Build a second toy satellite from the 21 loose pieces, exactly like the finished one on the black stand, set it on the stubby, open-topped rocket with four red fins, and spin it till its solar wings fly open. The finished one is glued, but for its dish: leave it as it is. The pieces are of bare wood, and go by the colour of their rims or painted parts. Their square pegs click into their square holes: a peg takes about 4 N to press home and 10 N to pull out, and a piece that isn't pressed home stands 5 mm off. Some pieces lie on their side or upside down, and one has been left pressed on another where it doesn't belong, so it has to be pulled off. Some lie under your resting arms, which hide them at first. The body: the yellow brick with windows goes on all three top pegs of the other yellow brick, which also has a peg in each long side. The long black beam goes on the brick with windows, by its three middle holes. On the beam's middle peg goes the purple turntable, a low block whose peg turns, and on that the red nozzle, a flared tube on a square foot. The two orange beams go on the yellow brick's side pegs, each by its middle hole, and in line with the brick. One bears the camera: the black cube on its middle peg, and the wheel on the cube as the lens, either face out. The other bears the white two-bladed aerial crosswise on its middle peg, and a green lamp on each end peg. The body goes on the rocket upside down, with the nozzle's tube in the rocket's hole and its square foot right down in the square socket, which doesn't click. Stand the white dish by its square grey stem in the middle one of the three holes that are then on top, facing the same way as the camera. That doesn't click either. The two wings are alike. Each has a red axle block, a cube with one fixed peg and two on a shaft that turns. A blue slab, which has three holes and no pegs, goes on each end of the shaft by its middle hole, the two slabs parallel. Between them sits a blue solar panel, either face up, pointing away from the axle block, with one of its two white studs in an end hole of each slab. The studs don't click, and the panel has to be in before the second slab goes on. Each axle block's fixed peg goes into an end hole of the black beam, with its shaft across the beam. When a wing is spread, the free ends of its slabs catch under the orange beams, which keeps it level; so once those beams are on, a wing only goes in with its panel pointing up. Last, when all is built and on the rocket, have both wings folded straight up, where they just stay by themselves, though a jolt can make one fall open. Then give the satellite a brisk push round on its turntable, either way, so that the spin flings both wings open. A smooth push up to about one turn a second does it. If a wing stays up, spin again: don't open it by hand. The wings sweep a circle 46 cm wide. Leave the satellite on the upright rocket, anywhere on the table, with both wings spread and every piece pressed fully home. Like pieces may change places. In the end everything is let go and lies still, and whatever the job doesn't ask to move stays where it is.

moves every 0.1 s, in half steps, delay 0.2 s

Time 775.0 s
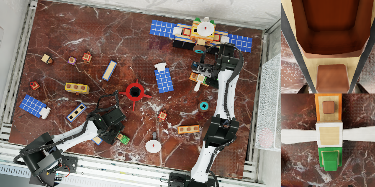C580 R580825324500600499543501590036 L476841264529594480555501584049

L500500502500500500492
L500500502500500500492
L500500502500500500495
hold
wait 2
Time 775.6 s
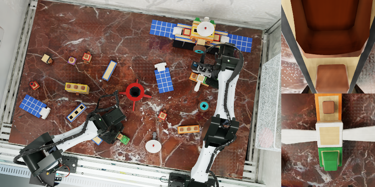C580 R580825324500600499543501590036 L476841264529594480555501584041

L500500502500500500460
L500500502500500500460
L498500502500500500470
L500500502500500500470
L500500500500500500470
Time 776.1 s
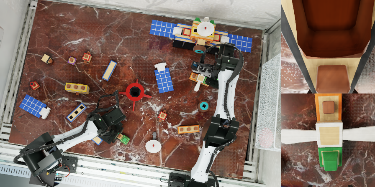C580 R580825324500600499543501590036 L476841264529594480555501584031

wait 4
R484496500510514496500 L501468508504500497490
R465490499519528493500 L505436517507500493490
R445476498531548493500 L509404533514496488490
R431460509546560495500 L514376548521494481490
R428454519555572502504 L519364572534492472490
R431456525562580509500 L522364590544490469490
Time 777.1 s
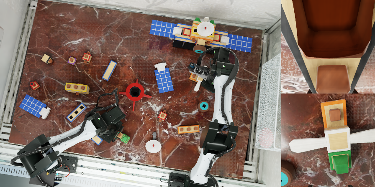C580 R572822320502600509556492582036 L478831267533593484553495585031

R436458530564584518505 L524370605553488465490
R434460530563584527500 L528372615559486463490
R434458532562580537500 L532384627567484459490
R435454534563578543500 L538392638572482456490
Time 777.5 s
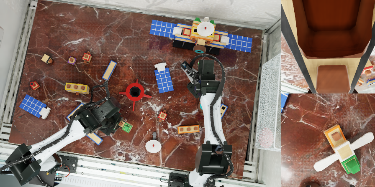C580 R559815320504594534581477554042 L480815280546588505545472585031

R434452532563574551500 L546406653580480453490
R434448532563572557500 L551420662582476453490
R434446532561566565506 L554420668587474448490
R434442532560564572506 L562410675591472445490
